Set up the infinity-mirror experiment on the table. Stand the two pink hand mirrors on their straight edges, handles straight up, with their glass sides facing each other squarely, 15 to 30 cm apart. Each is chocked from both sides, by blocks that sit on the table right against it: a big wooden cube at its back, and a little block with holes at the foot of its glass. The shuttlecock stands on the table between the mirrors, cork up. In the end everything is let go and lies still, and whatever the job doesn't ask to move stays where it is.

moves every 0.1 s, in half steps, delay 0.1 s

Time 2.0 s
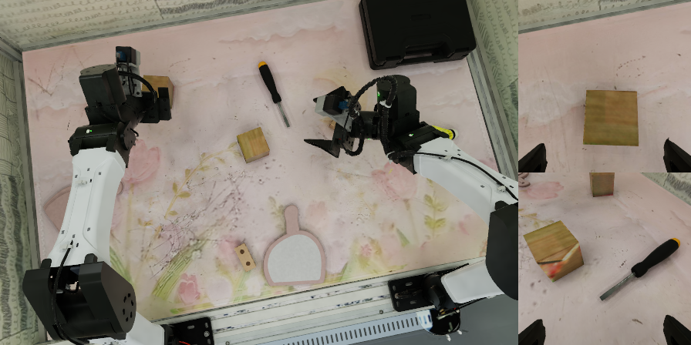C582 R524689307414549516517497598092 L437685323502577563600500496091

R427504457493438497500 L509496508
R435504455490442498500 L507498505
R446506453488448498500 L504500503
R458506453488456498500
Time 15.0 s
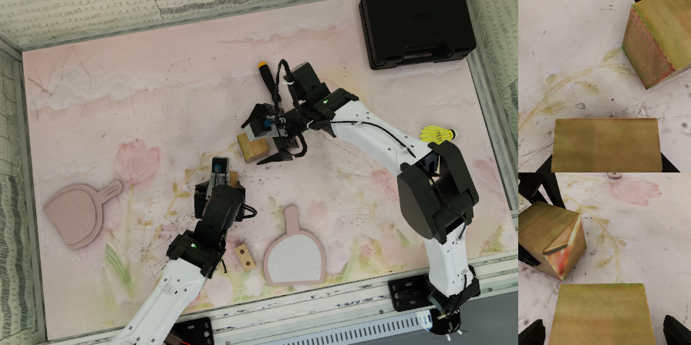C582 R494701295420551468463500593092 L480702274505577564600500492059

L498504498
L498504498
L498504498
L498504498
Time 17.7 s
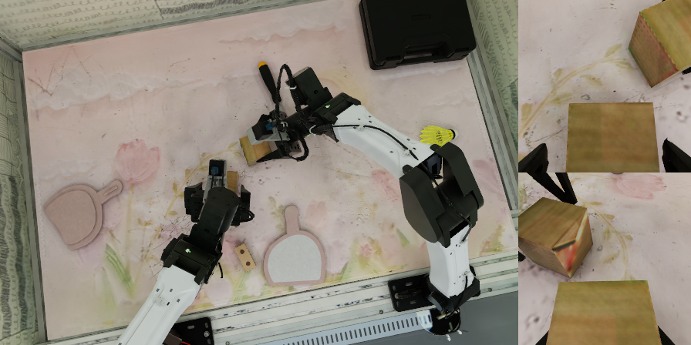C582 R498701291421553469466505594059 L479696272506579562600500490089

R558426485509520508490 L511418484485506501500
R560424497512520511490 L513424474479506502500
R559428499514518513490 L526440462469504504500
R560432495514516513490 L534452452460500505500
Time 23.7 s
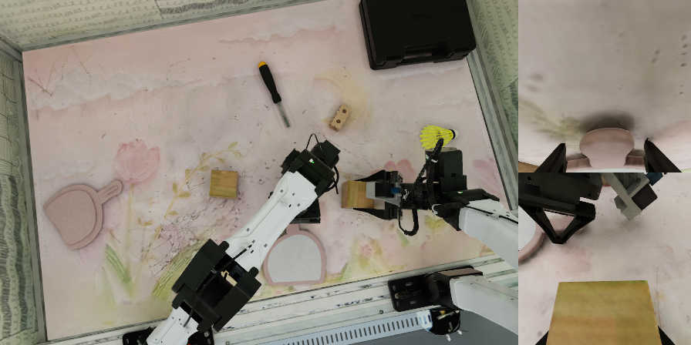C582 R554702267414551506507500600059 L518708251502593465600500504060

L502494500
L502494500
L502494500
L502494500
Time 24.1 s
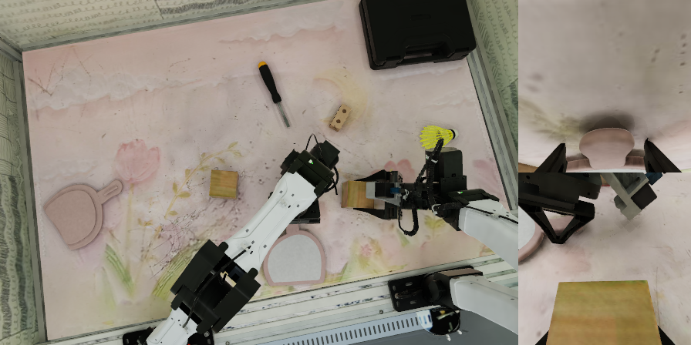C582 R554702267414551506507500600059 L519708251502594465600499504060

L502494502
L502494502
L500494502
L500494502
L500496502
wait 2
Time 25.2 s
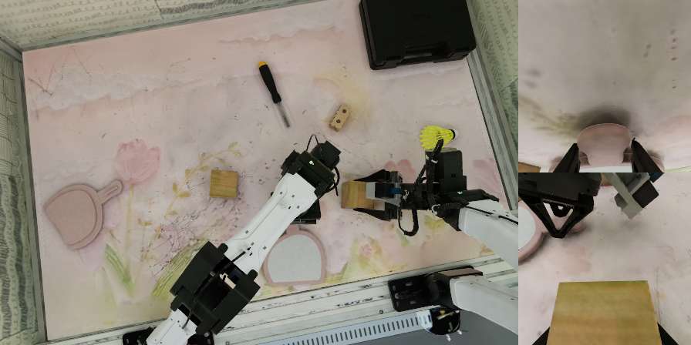C582 R554702267414551506507499600088 L519707251503594466600498504032

L500500500500500502468
L496502497500500502468
L496504497500500502468
L496504497
R508484500 L496490497
R518470499 L496474497
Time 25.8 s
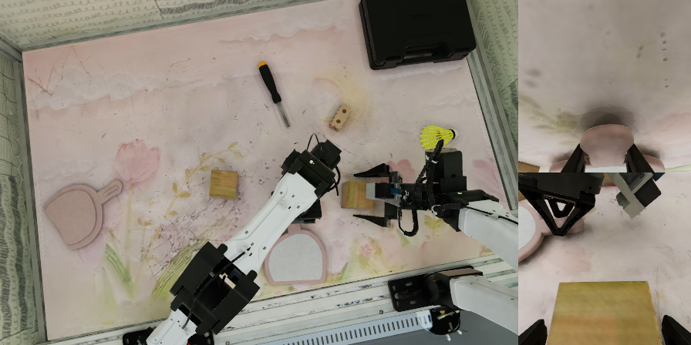C582 R554702266414551506507500600089 L519707252503594466600498504032

R516450501500510498500 L496458509508508502490
R510438500502516498500 L500444522516514501490
R504432509502524502500 L501430535527522499490
R508440522495532503500 L500420541535530499490
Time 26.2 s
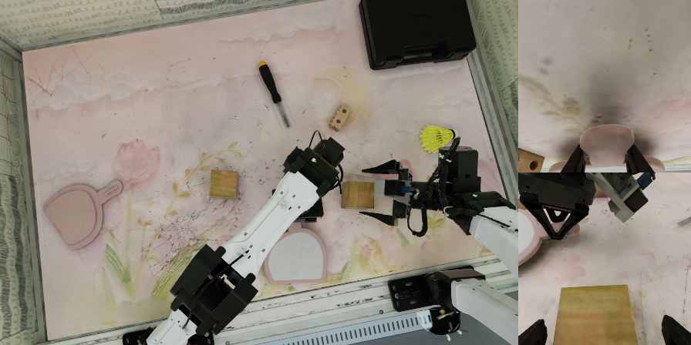C582 R556691269414549514513495599089 L520702254501595470600499501032

R510456543491536504500 L500416543539536497490
R511464561493538505500 L500416543543538498490
R509476581497538506500 L500424541544540496490
R508478597503536507500 L501430539544540494490
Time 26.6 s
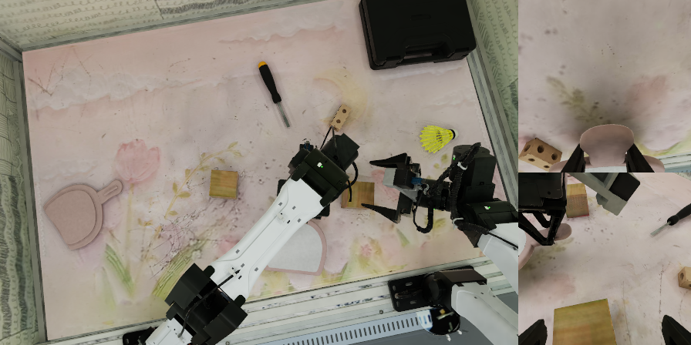C582 R556685274415546525528501596089 L520690259500599488599498485032

R506486607505534505500 L505434540547540491490
R505490613509530504500 L508440542547540489490
R504496615514526503500 L513448539547540487490
R503500613516524501500 L518452542548540485490
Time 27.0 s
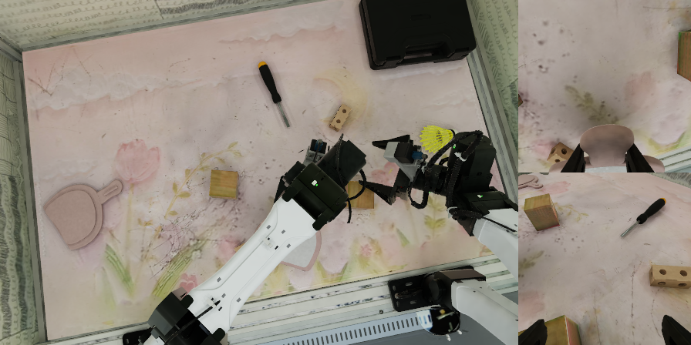C582 R556687287417545534541506591089 L520680262504600506595498468032

R502506608516520501500 L523456541548542483490
R500506606516518499500 L528452544549542479490
R500506598516514499500 L531452543550542475490
R497506587517514497500 L535450541550542473490
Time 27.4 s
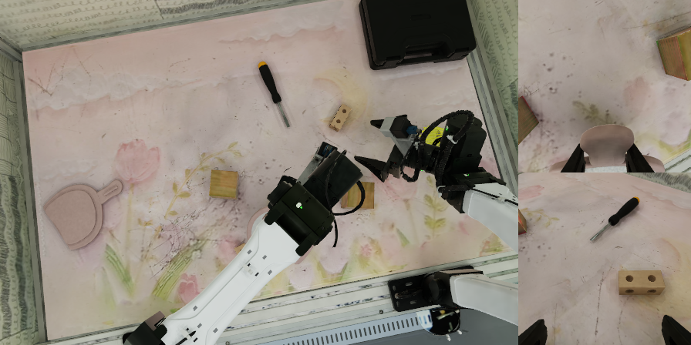C582 R557692300419544540547506588089 L520675263513597520587498451032

R497504569517510497500 L537450542548542471490
R498500555515508497500 L541450542547542468490
R498494540515506497500 L545450539546544464490
R500490531513506496500 L546450535544544462490
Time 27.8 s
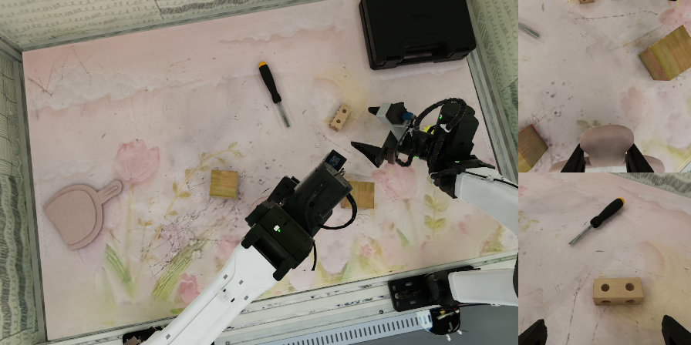C582 R556694307420543543549504587089 L522672264528591531576499435032

R499490524511506498500 L546450535542544459490
R500492522509506498500 L550446536543544457490
R500492520509506498500 L553446533541546455490
R500494520509504496500 L554446529541548455490
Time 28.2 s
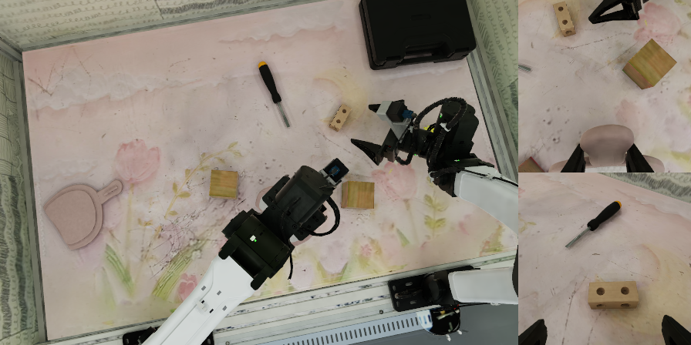C582 R556693308421542544550503587089 L525670265546582534562497422032

R501494516509504498500 L554446525540550453490
R500496512507502497500 L555446521538550452490
R501498504 L556446517536552450490
L557448513536552450490
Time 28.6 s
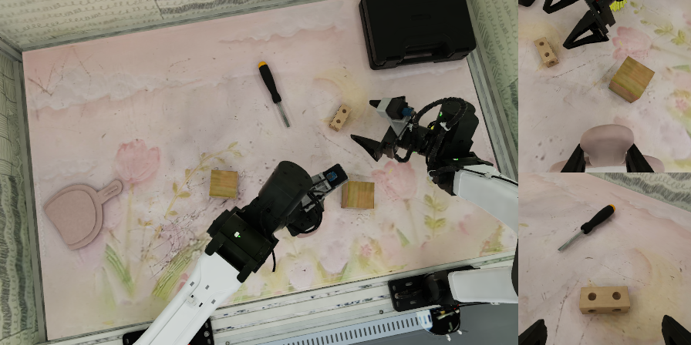C582 R556693310422541547551499586089 L529669266565571529545494411032

L557452511534554452490
L557462509531554453490
L559476509527556456490
L554492506522554461490
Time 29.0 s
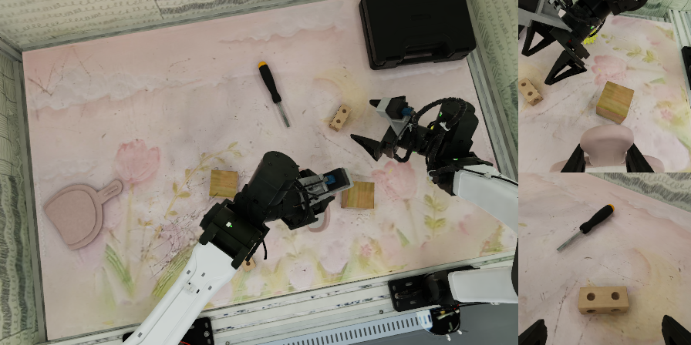C582 R556693310422542547551499586089 L535667266581556517524494403032

L544490504521544467490
L540478506520538469490
L537466511524532472490
L534468515523528474490
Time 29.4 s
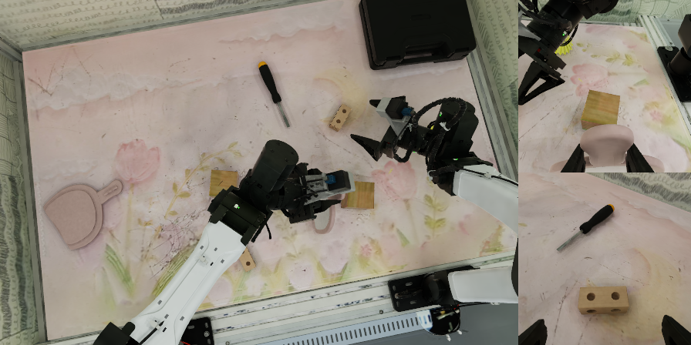C582 R556693310422542547551499586089 L539670265588548502506492401032

L530478516521526476490
L526484515519524477490
L526486515516524479490
L522480514518520481490
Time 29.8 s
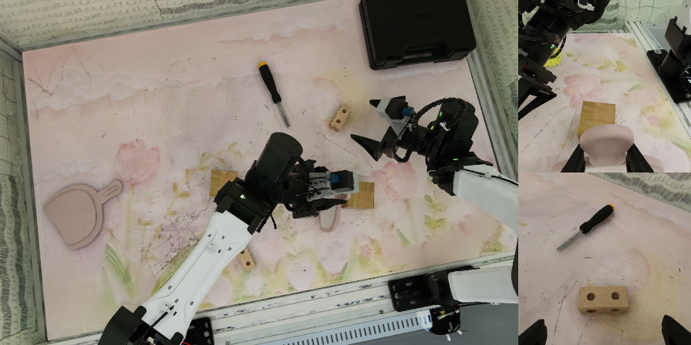C582 R556693310422542547551499586089 L542672265589545495498493400032

L518476514518516483490
L512478511515512485490
L510482512513508486490
L508486512512508488490
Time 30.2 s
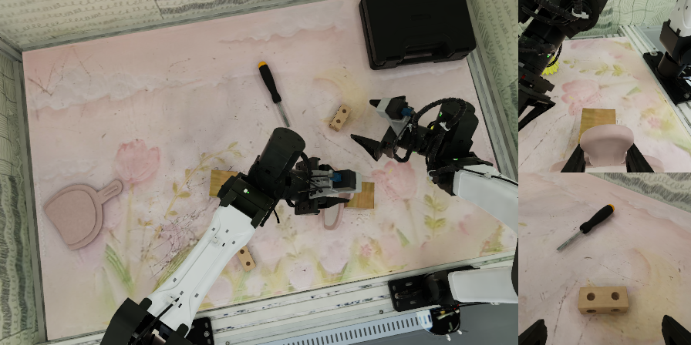C582 R556693310422542547551499586089 L543670265590543493495495400032

L508486512512506488490
L508486514512506488490
L506484511510504490490
L505488507507502493490
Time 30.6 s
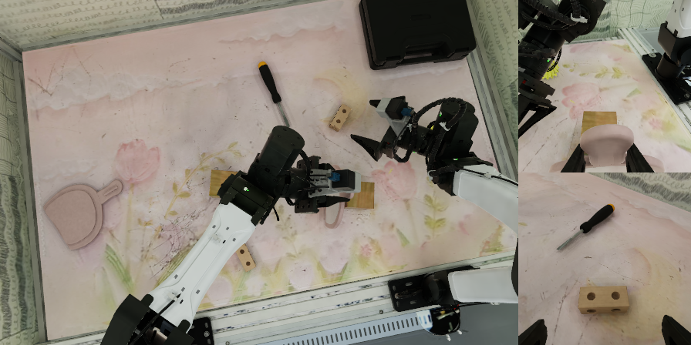C582 R556693310422542547551499586089 L543670266591540492492498400032

L503490505505500497490
L502496502
L502498500
hold
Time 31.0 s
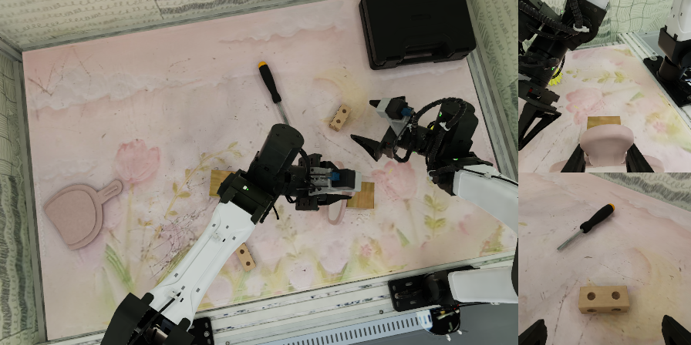C582 R556693310422542547551499586089 L544669267592538492491501400032

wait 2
R489510512 L513514498500500500490
R479522523 L525526499500500498490
R472536529 L529530499
R472544527 L529530495
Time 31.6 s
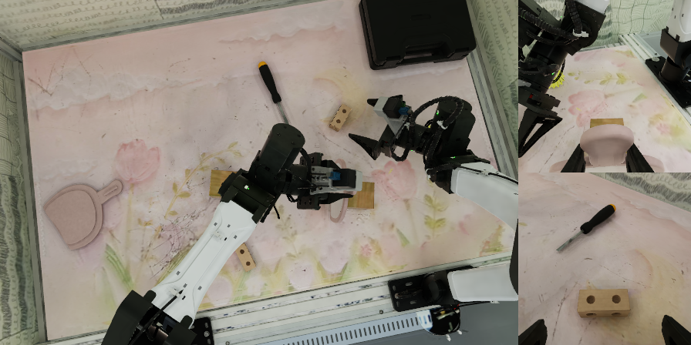C582 R554695311421542545549500587089 L546670267593537492491503400032

R479538526 L523522494
R485528524502506500500 L513520498
R488522522504506501500 L508520500497496504490
R488520518504506501500 L504522501495496503490
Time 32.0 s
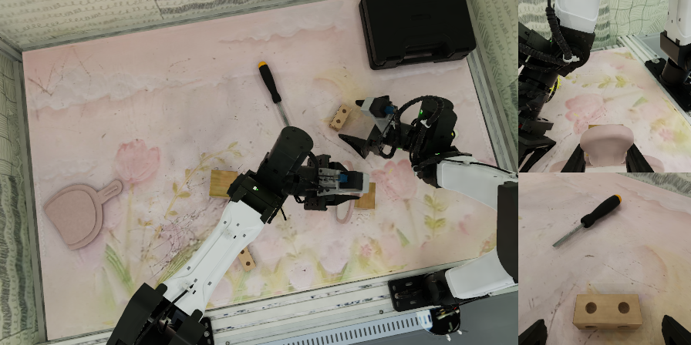C582 R551701312421542544549501587089 L548671267593536492490503401032

R489520514502506500500 L504522499495496503490
R491520515502506500500 L504524499495496503490
R491520513502506500500 L503524496497496506490
R491522513502506500500 L503526496497496506490
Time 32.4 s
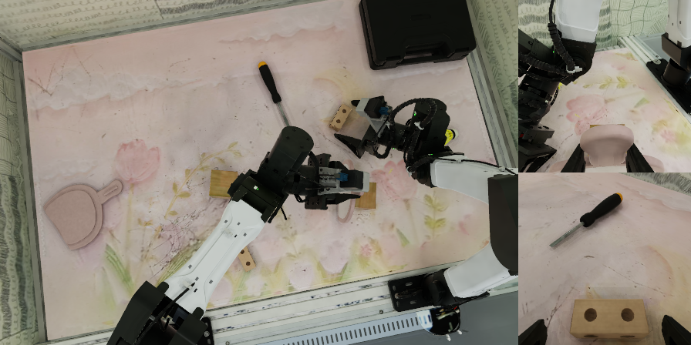C582 R549703313420541544549500587089 L549671267593535492490503401032

R494518511502506500500 L503526494495496505490
R498512512502506500500 L503526494495498505490
R502508511500506498500 L501526494495498505490
R502508509500506498500 L501526494495498505490
